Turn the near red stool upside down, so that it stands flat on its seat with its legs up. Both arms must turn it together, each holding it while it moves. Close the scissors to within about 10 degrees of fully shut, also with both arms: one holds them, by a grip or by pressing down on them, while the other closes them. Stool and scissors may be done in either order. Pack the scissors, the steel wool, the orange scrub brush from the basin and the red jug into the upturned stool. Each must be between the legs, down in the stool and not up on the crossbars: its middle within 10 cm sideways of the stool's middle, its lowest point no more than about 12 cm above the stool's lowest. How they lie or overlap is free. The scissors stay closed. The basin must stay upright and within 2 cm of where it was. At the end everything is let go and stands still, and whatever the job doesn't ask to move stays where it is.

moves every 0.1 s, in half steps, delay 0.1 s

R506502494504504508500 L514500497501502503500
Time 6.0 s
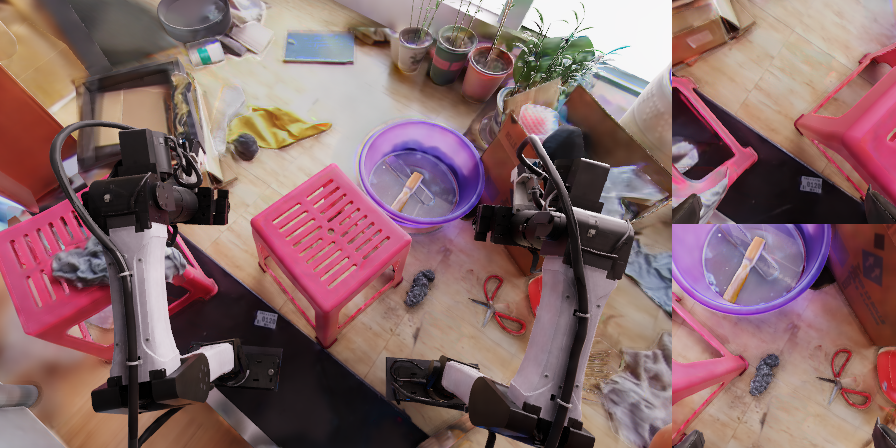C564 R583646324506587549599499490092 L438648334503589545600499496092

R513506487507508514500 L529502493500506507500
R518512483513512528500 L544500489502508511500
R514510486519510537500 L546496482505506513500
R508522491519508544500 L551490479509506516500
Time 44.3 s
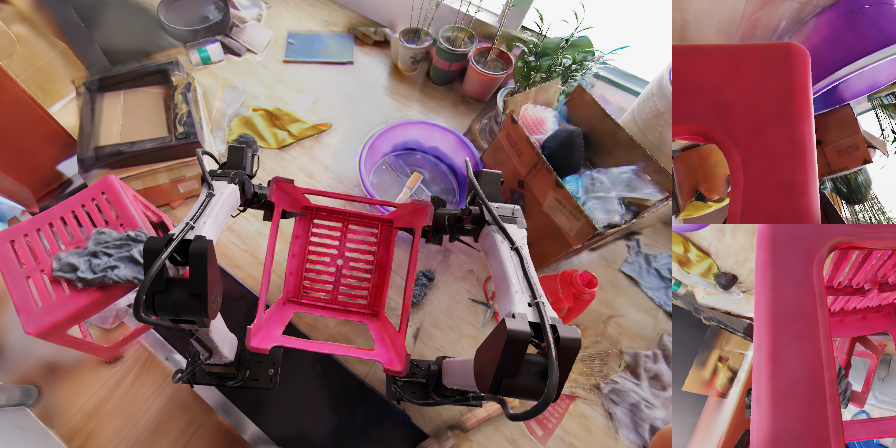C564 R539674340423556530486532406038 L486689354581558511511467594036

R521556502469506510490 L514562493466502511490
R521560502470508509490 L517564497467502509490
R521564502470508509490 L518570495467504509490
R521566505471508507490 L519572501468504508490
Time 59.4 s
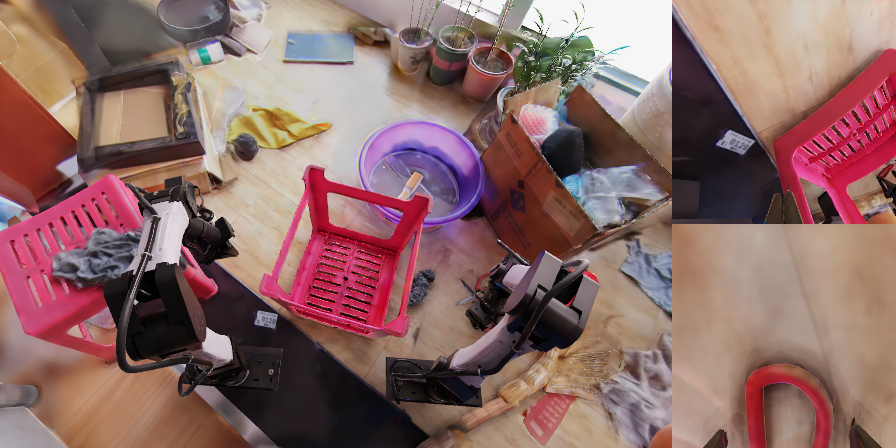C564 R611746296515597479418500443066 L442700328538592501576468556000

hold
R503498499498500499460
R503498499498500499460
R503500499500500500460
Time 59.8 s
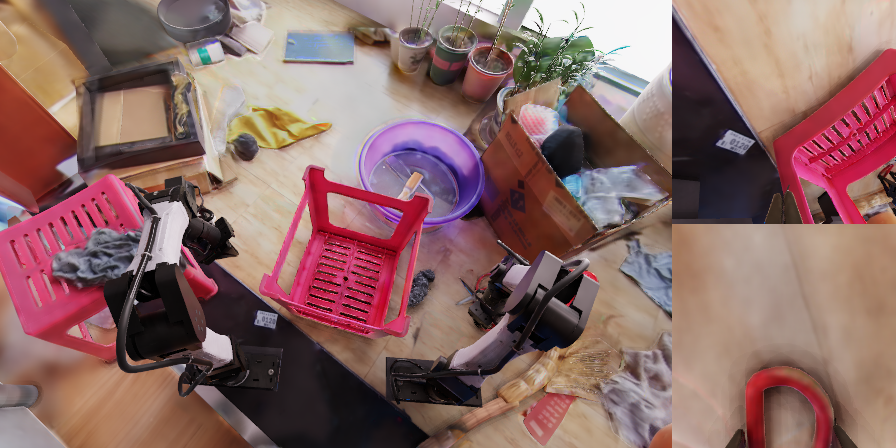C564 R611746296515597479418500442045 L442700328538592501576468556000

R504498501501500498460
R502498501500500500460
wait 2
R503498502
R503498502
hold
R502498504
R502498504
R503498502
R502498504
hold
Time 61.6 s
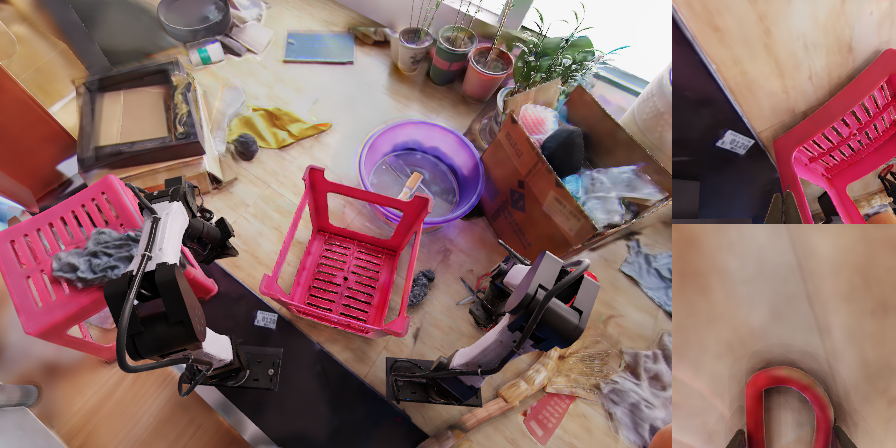C564 R611746296515597479419500442045 L442700328538592501576468556000

R512450532508492491490 L513470506502508494500
R514426548509484490490 L514460514504512493500
R515436546511484491490 L511466519506510494500
R509436552508476491490 L517466518508512496500
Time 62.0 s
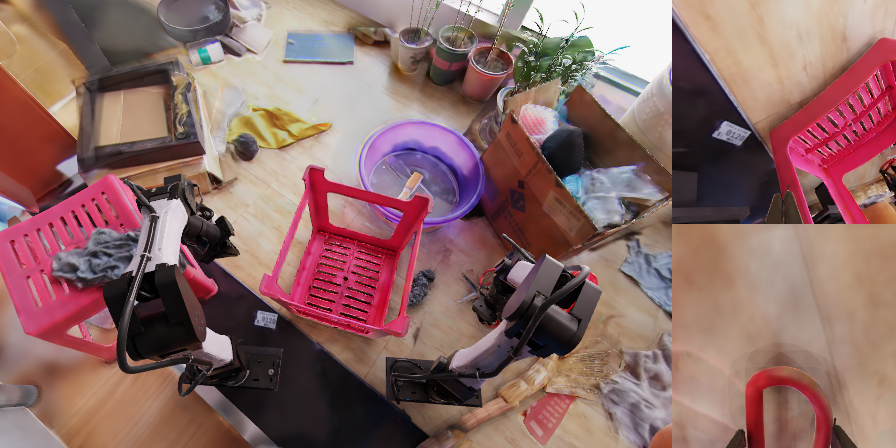C564 R612739299516597481420502440045 L444696328541591499576466555000

R496432545503470495490 L521466512506514494500
R494424552503466495490 L524462511506516494500
R503436550506474492490 L517468514505512496500
R501444542506476492490 L518470512507512497500
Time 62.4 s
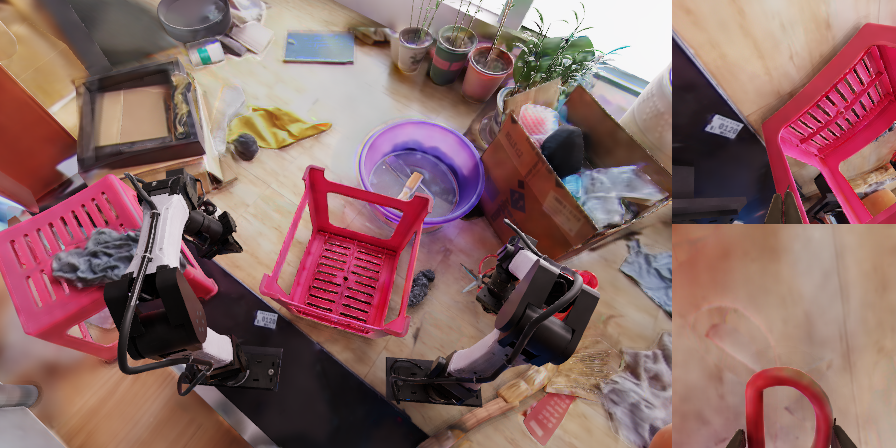C564 R612730305519597483428502431045 L447692328544590498578463550000

R495452528502478494490 L519472511506512499500
R495452528503478495490 L519472508506512499500
R499452531506480494490 L516472508507512500500
R499458526504484493490 L513474509507510500500
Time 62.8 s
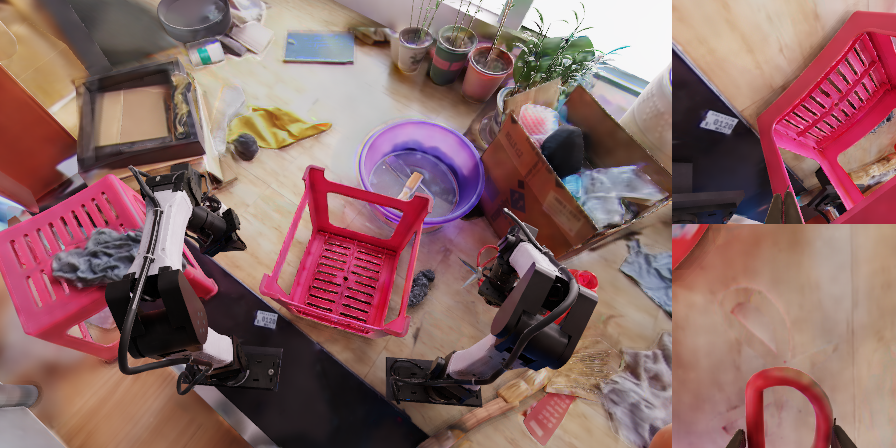C564 R611725308520597484434501425045 L449689328544590496580462547000

R499464523504486493490 L512474508507508500500
R499468523504488493490 L510474509507508500500
R498468521504488493490 L509474508507508500500
R498466521506488494490 L509476508507508500500
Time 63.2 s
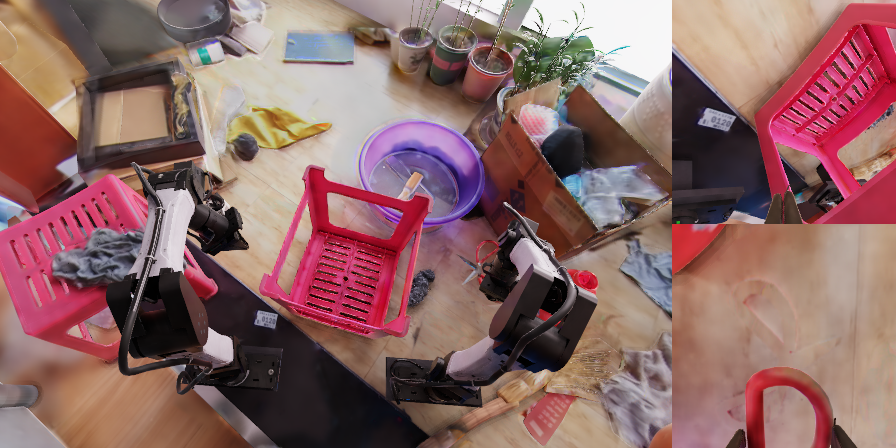C564 R611721310521597485439502421045 L451688328544589495581462544000

R498466521506488494490 L510478507507508500500
R499472519506490494490 L507480507507506500500
R499478516506492494490 L506480509506504499500
R499482512503494495490 L503482509504504501500
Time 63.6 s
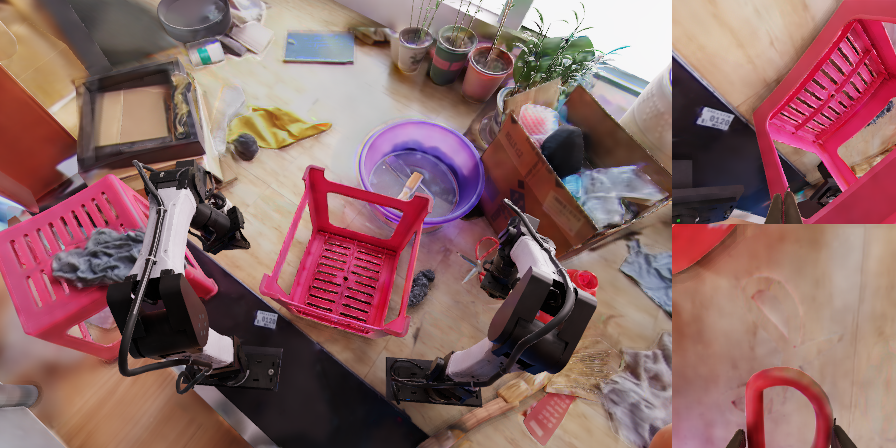C564 R610719312522597486442502419045 L452686328545589495582461542000

R499482512505494496490 L503484509504504501500
R501482513506494494490 L502486508504504501500
R501482513506496494490 L502488508
R501486510503496495490 L501492506
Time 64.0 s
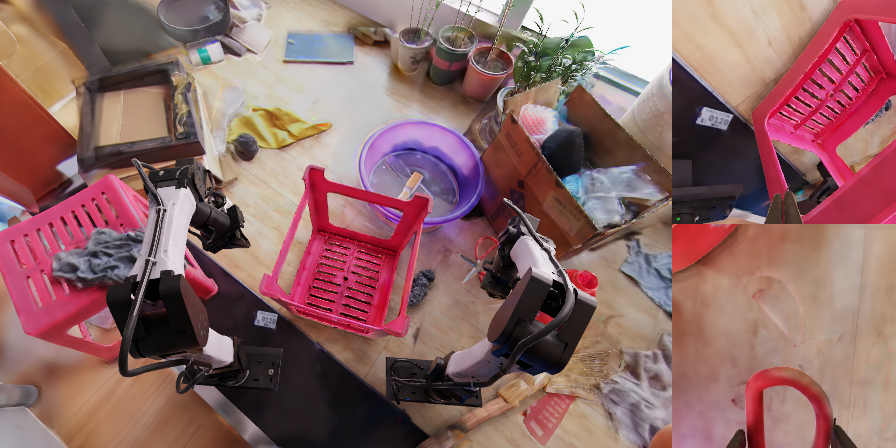C564 R610718312523597487443502418045 L453685328544589496582461541000

R501492506 L501496503
R502496504
hold
hold
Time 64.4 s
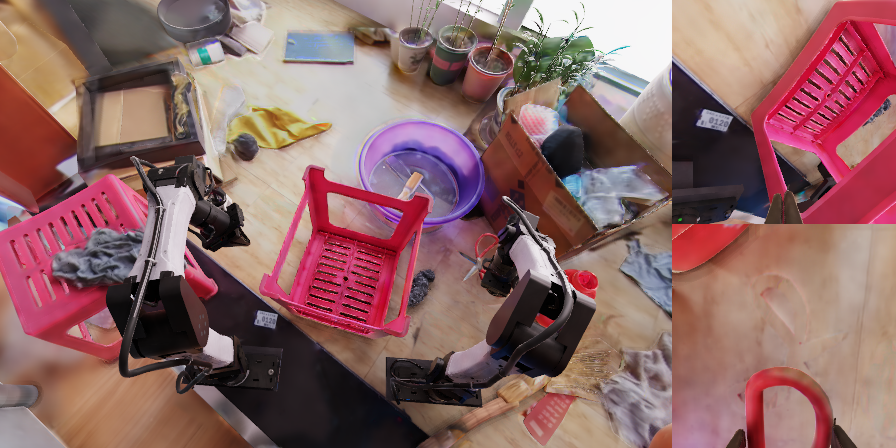C564 R610716313524596489444504417045 L453684329544590496583461540000

hold
R495472511500490500490 L515490496502506501500
R490446525500478500490 L528478490503512502500
R490424537503470499490 L538470487507516504500
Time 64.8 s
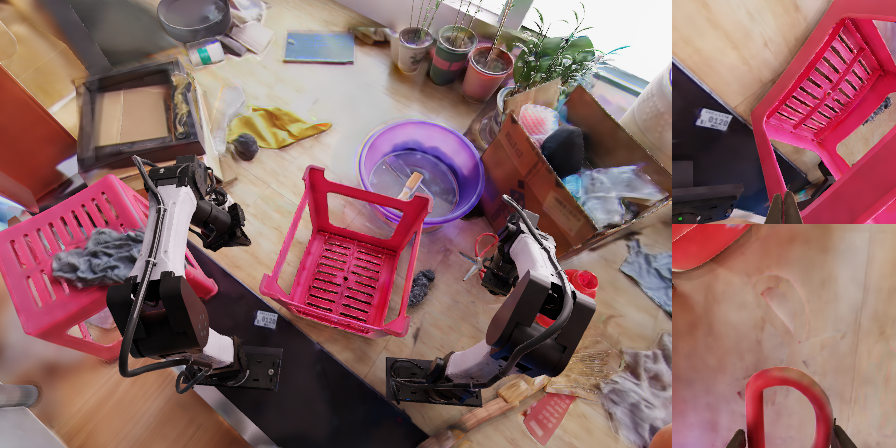C564 R610714314524596488446503416045 L454683328544590495584461538000

R494446530503476499490 L524474490507512504500
R495448525502476501490 L521474487507510507500
R492444523499474502490 L520476485508510510500
R490430532502468501490 L527476482509514511500
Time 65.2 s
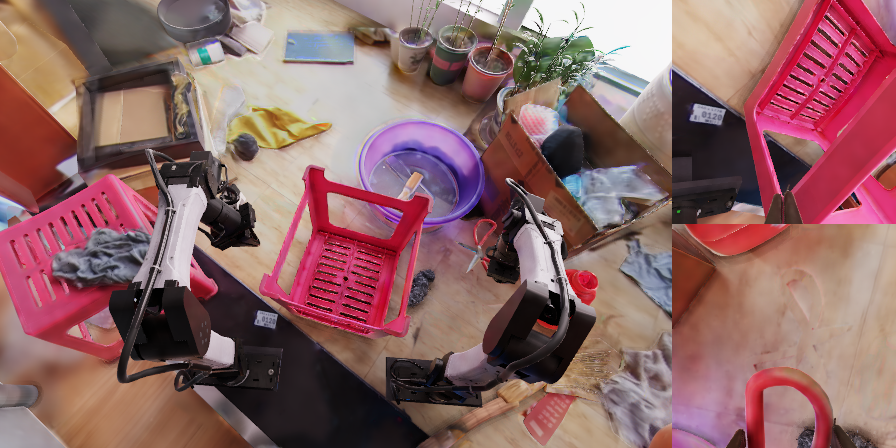C564 R609703318526596492458504409045 L460680326543590493587461529000

R494446527503474499490 L516480487508508510500
R495444525503474502490 L513482485507508512500
R495440525501470503490 L515484481507508514500
R494428534503466502490 L520482477510510514500
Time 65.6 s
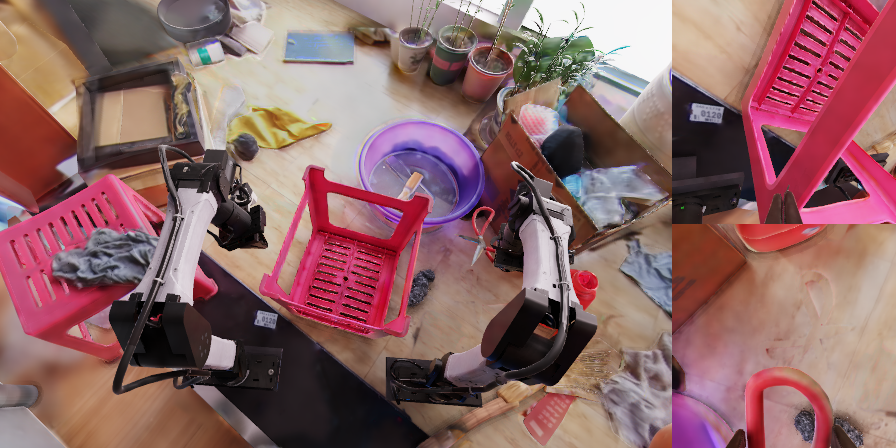C564 R608693322528596497469506405045 L464677324540591493590462520000

R490428539502460504490 L522480474513510516500
R486430539501456506490 L522480474513510516500
R487450534500462507490 L515486478512508515500
R484460538498458506490 L513490477513506516500
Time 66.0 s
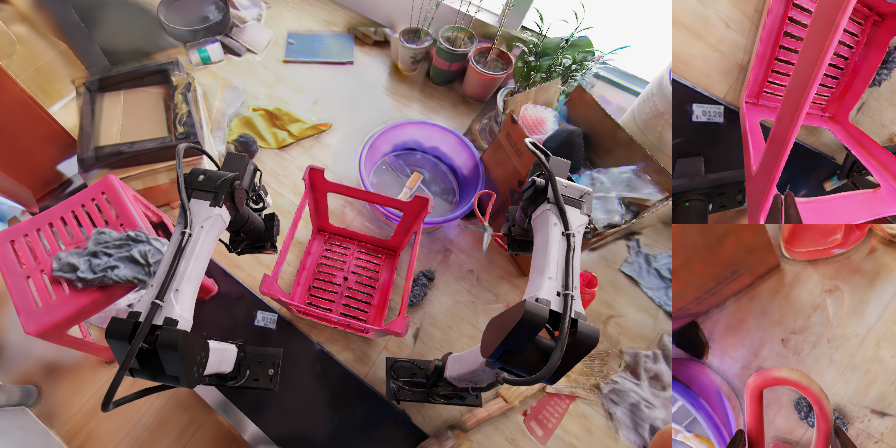C564 R608678327530595504487508401045 L471673320535594495594466508000

R478466540494452508490 L515490474517508518500
R471466546494446508490 L518490469520510521500
R469470549496442507490 L517494471523510520500
R465482549496442507490 L513500473524508518500
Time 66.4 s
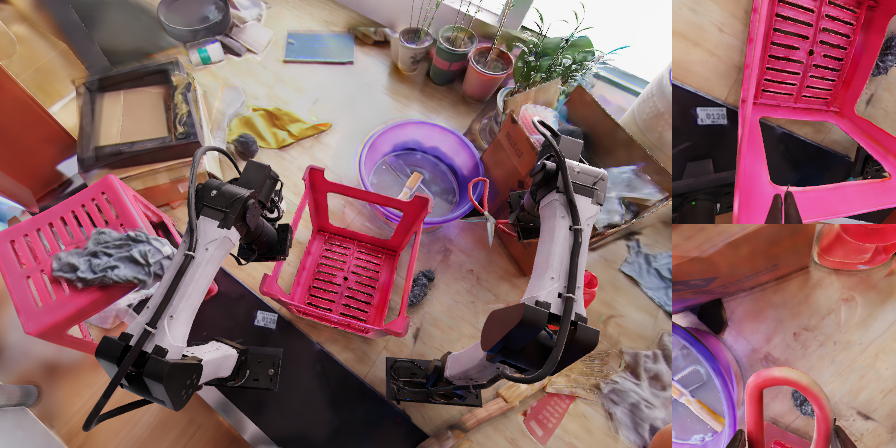C564 R606665332529595512513509401045 L477669314528596501596472493000

R460490548493442507490 L509506472524506518500
R455498549491442506490 L507506476525504517500
R452502550491440506490 L506506480526502515500
R449508547491440506490 L507506483527500513500
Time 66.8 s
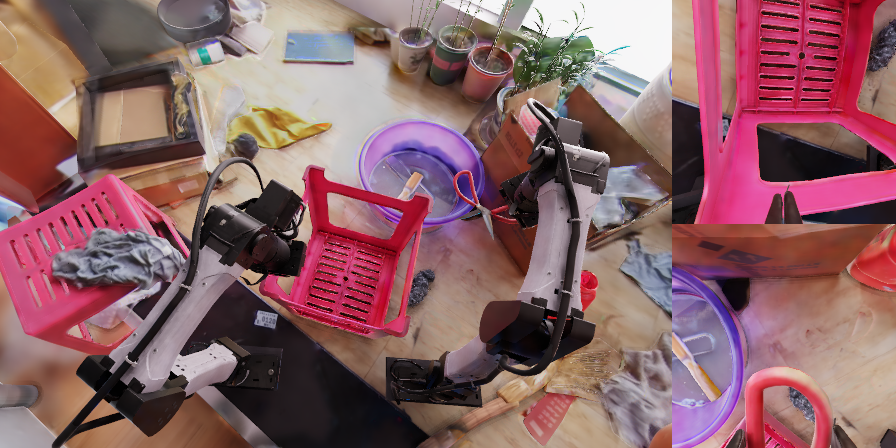C564 R601660338527594519537508407045 L482667309525596511595477479000

R447512546491442506490 L506508484528500512500
R443516546492442504490 L506506487530498508500
R438518545492442504490 L505506489532498507500
R435520543491442506490 L506504492531496504500
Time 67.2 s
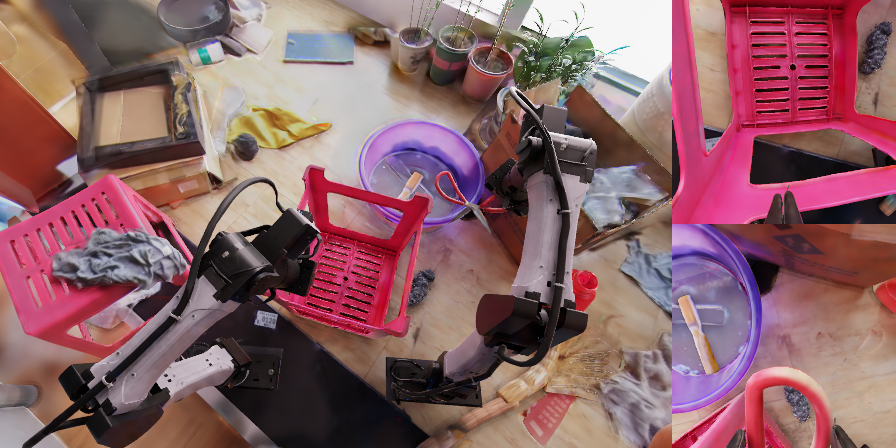C564 R593657345523594525565504424045 L487665304526593525593483467000

R433520542491442506490 L506504492531496501500
R432522536491442506490 L506504494530496498500
R429524534492442504490 L508502496531496497500
R425524529491442503490 L509500497531494494500
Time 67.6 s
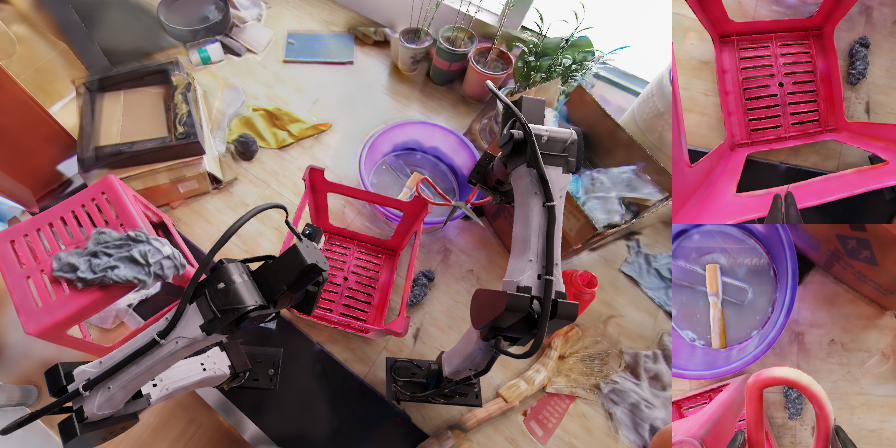C564 R584656350517594529584502446045 L492663300532587538589486458000

R423526528491442503490 L512500496532494492500
R419526523491442506490 L514502497530494491500
R418528517489442505490 L514502497529494488500
R416526511489442505490 L514500497529494488500
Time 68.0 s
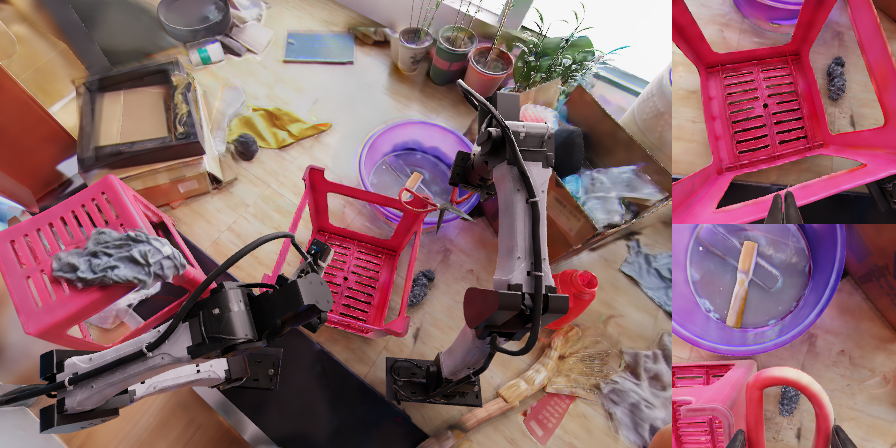C564 R573656353511594531596498472045 L497661296542577548585485450000

R415528505489442505490 L515500496529494486500
R414528495488444507490 L518500495529494486500
R412528487488444507490 L518502495529494486500
R412530477488442507490 L522502493529494486500
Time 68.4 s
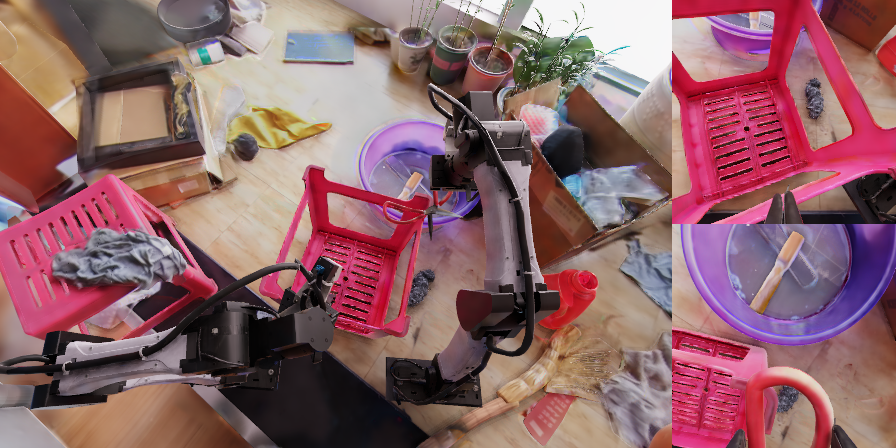C564 R563656353504595532600496497045 L502659292552567554580483443000

R410530466487442505490 L523504491531494487500
R412524455488442507490 L522506488532494488500
R412516448490444508490 L522510488532494488500
R415516443492444509490 L522514488534494492500
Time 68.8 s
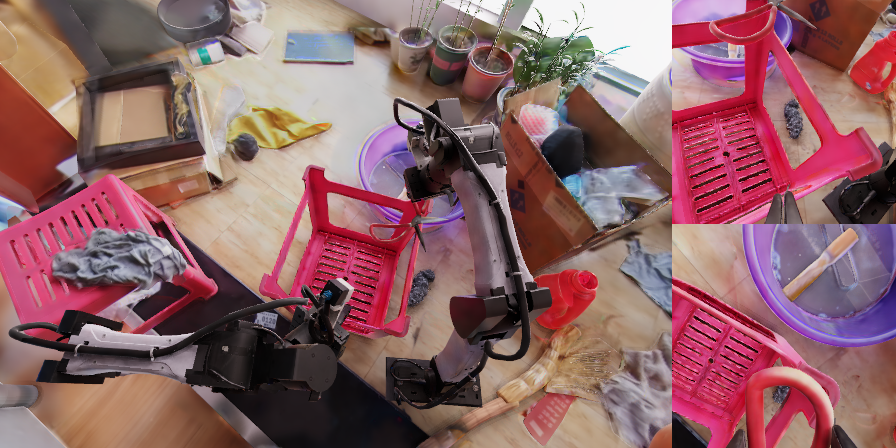C564 R548659349496596527595495530045 L510657285563551558574483435000

R415520440490446508490 L522520488537494496500
R437520458492460509490 L511522498531492504500
R440524460492464509490 L507530500530490508500
R445528460492466509490 L510528499530490506500
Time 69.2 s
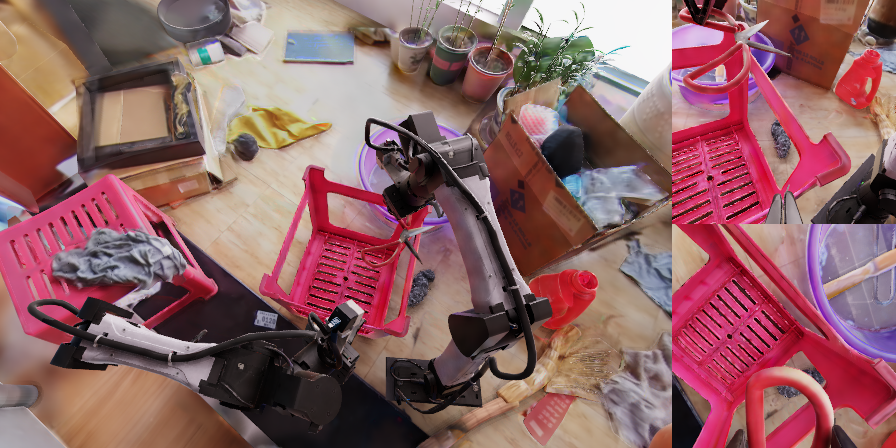C564 R538660341491597524585495553045 L516658280568539562571486431000

R441528455492464509490 L512532496532492507500
R445524463492468509490 L509534508528492509500
R454524469492474509490 L506530516523492508500
R459524475492478509490 L503528521519492511500
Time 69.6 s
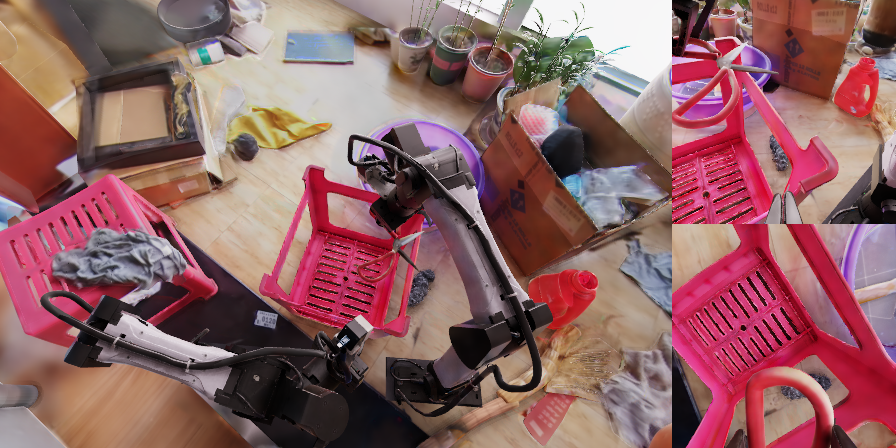C564 R531662336487597521575496566045 L520659277570531565570491429000

R465524477492482509490 L501530520517492511500
R468522479492486509490 L501530520515490510500
R472520481492488509490 L500532522513490509500
R472520481492488509490 L499530523510490509500
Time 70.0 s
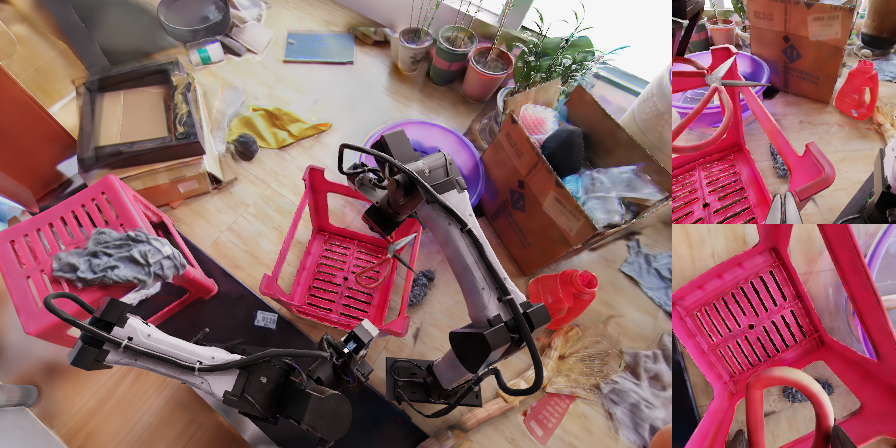C564 R527663334486597520569496572045 L522660277570529565569495428000

R472520481492488509490 L497530522510490509500
R473520479492488509490 L497528519510492507500
R478516483492492509490 L496530517509492508500
R483514486492494509490 L490530518508492510500
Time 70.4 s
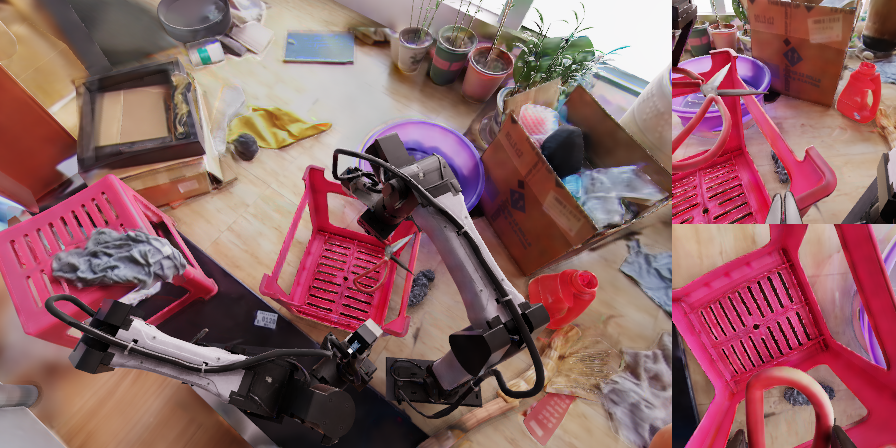C564 R525664332484597519566496575045 L523660278570527566570496428000

R485514490492496509490 L492526516507492507500
R485514490492498509490 L492524516506492506500
R485514490492498509490 L490524515506492506500
R485514490492498509490 L491518513504492505500
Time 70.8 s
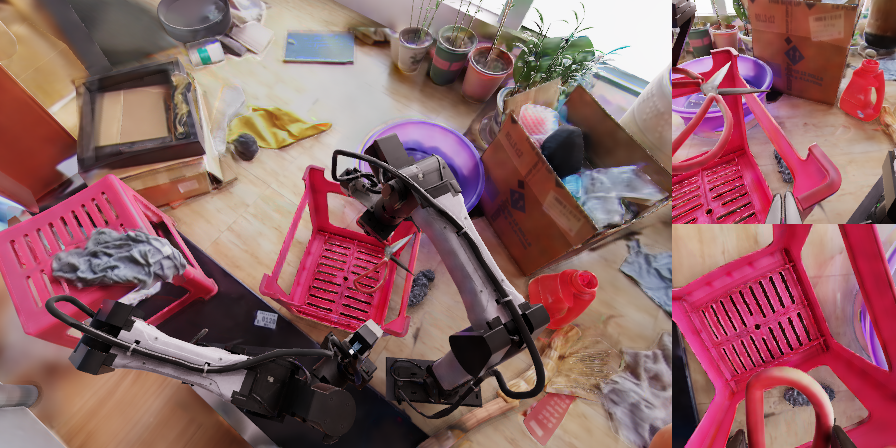C564 R524664332484597518565496576045 L523662279569527567570499429000

R490512491493498507490 L493510510503494502500
R492508494495500504490 L496504507
R495504497 L498502503
hold
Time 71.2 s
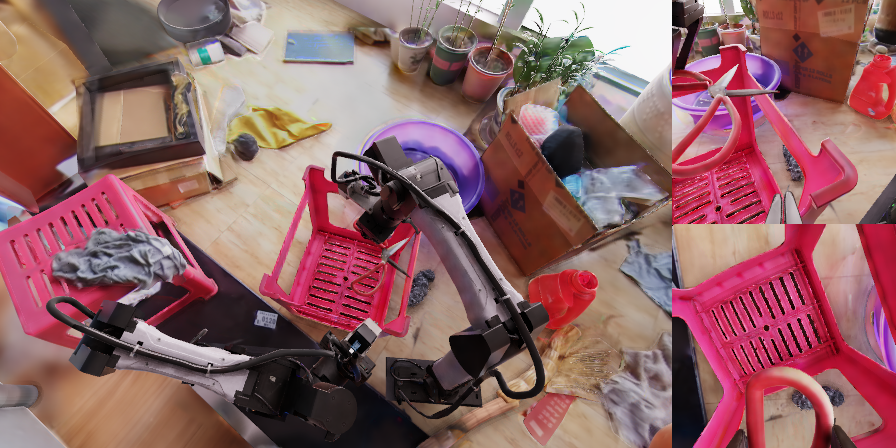C564 R523666331481597515564501577045 L522664280566527570572502431000

hold
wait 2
L511506519
L521512541
L523520552501504506500
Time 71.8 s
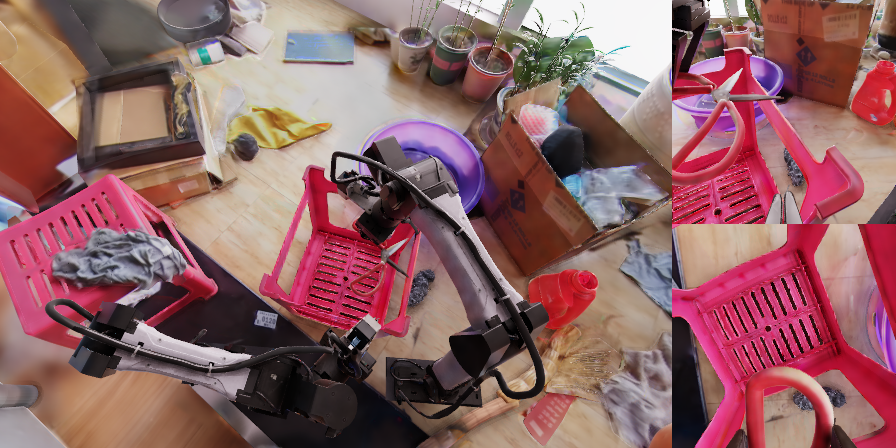C564 R522666331480597515564501577045 L523663283565525572574499433000

L525526548501510510500
L510524543501512510500
L496520538499514509500
L475512526498516506500
